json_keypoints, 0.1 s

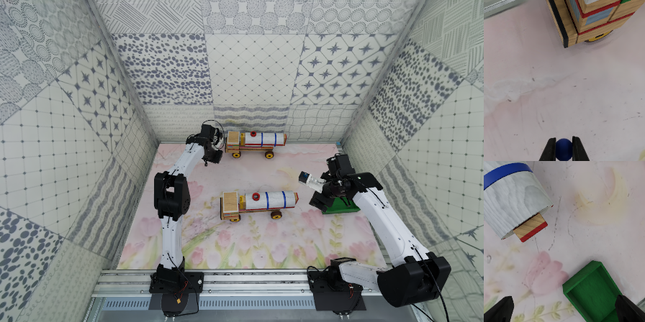R 279 -246 197, 37 16 -91, 83 -50 25, 87. L 529 184 122, 43 -17 -89, -38 -93 -1, 14. Camera -112 59 894, 63 -1 -78, -1 -100 0
{"right": {"points": [234.7, -265.0, 307.0, 235.1, -218.9, 184.0, 323.5, -272.8, 210.5]}, "left": {"points": [477.7, 203.9, 228.6, 522.9, 168.0, 122.0, 535.9, 199.7, 122.4]}}

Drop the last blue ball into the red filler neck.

{"right": {"points": [234.7, -265.0, 307.0, 235.0, -218.8, 184.0, 323.8, -272.9, 210.7]}, "left": {"points": [456.5, 186.0, 253.4, 508.1, 151.4, 150.3, 516.6, 169.5, 150.4]}}
